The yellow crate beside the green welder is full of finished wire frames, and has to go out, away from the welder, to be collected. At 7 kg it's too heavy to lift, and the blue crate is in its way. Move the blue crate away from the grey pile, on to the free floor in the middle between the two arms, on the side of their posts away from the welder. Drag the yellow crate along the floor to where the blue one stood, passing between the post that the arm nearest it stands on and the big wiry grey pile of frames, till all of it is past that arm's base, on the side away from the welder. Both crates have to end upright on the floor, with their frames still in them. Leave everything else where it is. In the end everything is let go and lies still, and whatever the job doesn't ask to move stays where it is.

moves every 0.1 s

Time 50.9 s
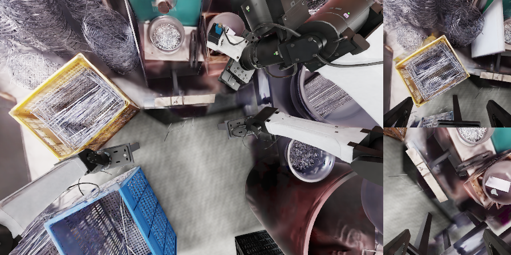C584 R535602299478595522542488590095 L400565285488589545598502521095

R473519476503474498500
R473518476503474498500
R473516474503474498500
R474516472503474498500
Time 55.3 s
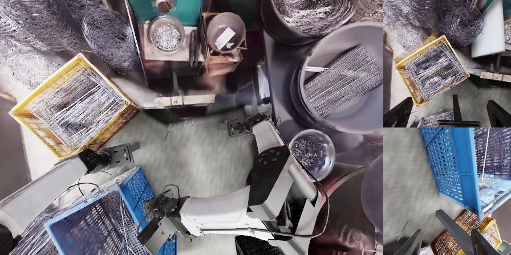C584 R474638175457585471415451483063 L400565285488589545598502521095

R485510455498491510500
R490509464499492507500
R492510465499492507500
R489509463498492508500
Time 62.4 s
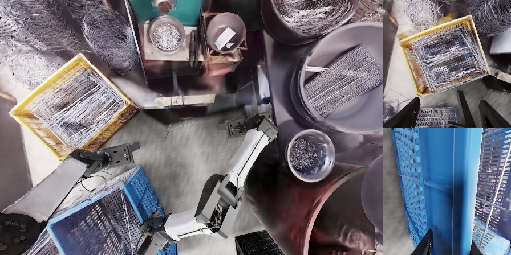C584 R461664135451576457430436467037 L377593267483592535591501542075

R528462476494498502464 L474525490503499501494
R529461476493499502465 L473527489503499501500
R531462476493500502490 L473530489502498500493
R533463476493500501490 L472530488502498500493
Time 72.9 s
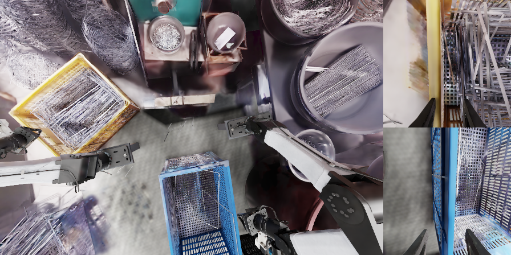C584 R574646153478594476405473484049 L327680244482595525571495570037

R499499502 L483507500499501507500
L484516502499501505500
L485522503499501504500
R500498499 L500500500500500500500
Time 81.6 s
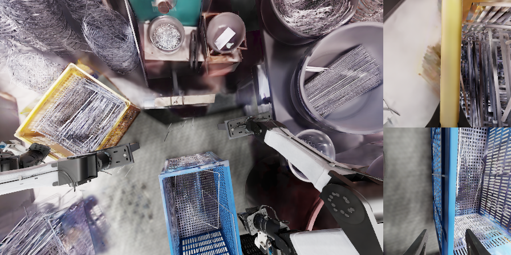C584 R574646153477594476405473485049 L330689222468593519553501585013

L515475462501487499490
L512477467501488499490
L511475469501488500490
L514477468501488500490
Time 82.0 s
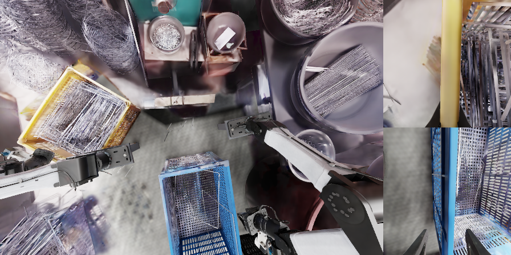C584 R574646153477594476405473485049 L335689215467593516547501588013

L511478471501489500490
L505478481502492502490
L503478485503493503490
L504478485503492503490
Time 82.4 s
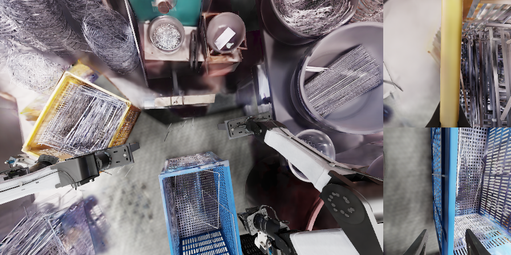C584 R574646153477594476405473485049 L340689209468594513541501591013

L504479485503492503490
L504479485503492503490
L506478483503491503490
L511479482503491503490
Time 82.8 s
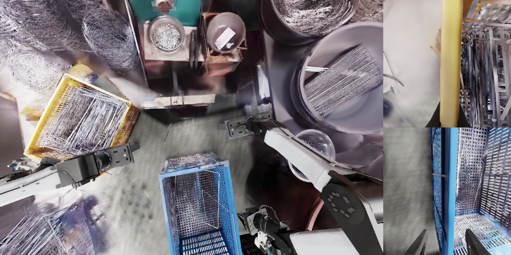C584 R574646153477594476405473485049 L343689205467594512537501593013

L508479481503491504490
L505480485503492504490
L509479484503491504490
L513480483503491503490
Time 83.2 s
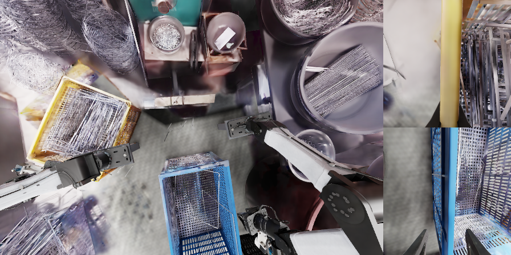C584 R574646153477594476405473485049 L347689201466594510533502594013

L510481482503491504490
L510480484503490504490
L514481483503490503490
L511481484503491504490
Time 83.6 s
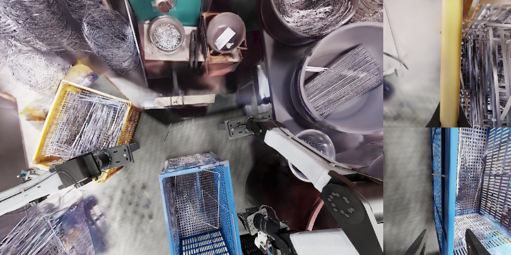C584 R574646153477594476405473485049 L352689196466594508527502596013

L505482490503493504490
L500482495503494505490
L498482497503495505490
L498482497503495505490
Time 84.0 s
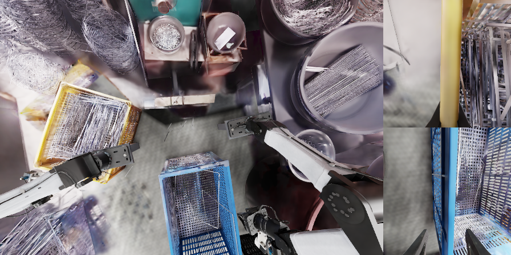C584 R574646153477594476405473485049 L354689194466594507525502597013

L497482498503495505490
L496486500503497504490
L495490502503498504490
L494493504503499504490
L492496505503500504490
L491500507503501504490
L493503510503502503490
L493503510503503503490
L493503509503502503490
L493503509503502503490
L493503509503502503490
L493503509503502503490
L500500500500500500490
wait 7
L500500500500500500532
L500500501500500500532
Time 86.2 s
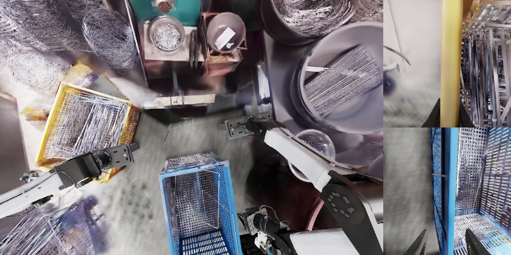C584 R574646153477594476405473485049 L354689194466594507526503597031

L505488500500500500524
L512477499
L520457498
L522442496
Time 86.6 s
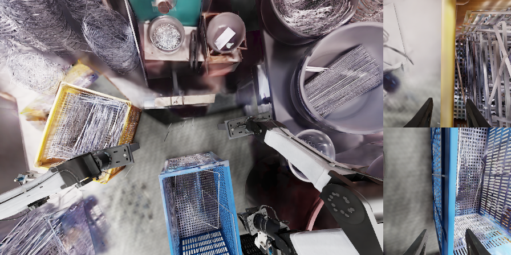C584 R574646153477594476405473485049 L355680194463593506526504597043

L525443503501500497500
L529451514502500494500
L531472533504501490500
L530488545505500488500
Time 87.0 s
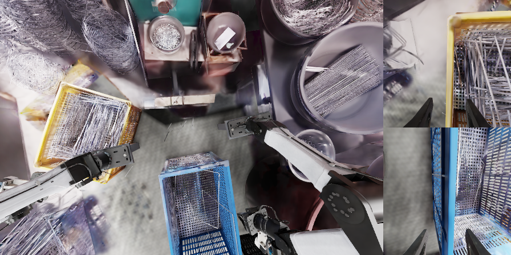C584 R574646153477594476405473485049 L357662197460591505527507596043

L526498544504499488500
L523502539502496488500
L517501535500494490500
L513501537499493491500
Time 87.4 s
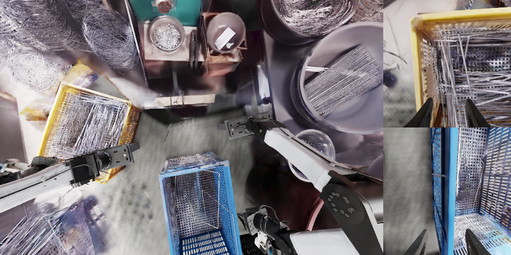C584 R574646153477594476405473485049 L360662214467594510533501594043

L513501525499492492500
L513501523498491493500
L512501524497491493500
L512501532497493493500
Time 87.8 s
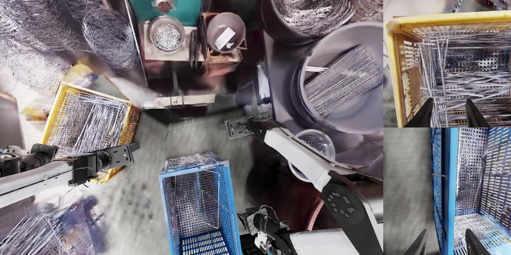C584 R574646153477594476405473485049 L362662226471595511533500594043

L510501523497493494500
L507500520497491494500
L503499523496491495500
L502499531496492495500
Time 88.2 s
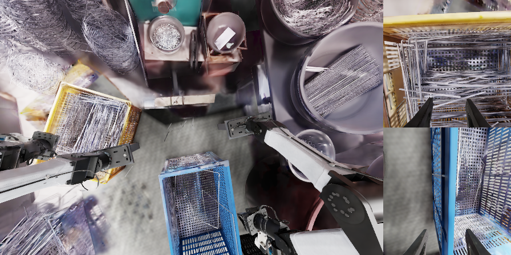C584 R574646153477594476405473485049 L363661238474596511533498595043

L503500522496493495500
L506503519495492493500
L507504520494491492500
L507503529494493493500
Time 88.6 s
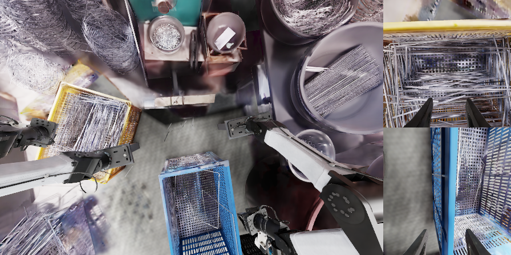C584 R574646153477594476405473485049 L363661251477597512532496595043

L507503520495493494500
L506503517494493494500
L506504518493493494500
L505503526493494494500
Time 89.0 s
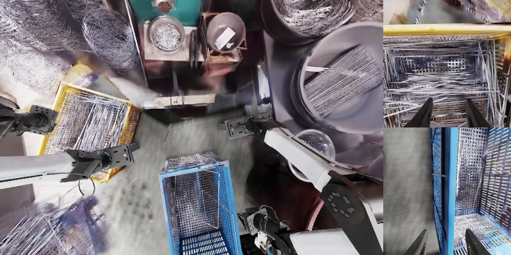C584 R574646153477594476405473485049 L364661262481597512531495595043

L505502519493495495500
L505502516493494495500
L505503517492493494500
L504504524492494494500
